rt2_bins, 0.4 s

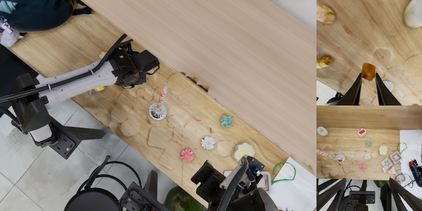R 278 -291 314, 48 0 -88, 1 -100 1, 92. L 379 111 82, 13 12 -98, 71 -70 1, 28. Camera 261 -98 868, 11 8 -99, 60 -80 0

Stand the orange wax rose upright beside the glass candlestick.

0 128 128 128 128 128 128 0 134 96 123 75 179 182 192
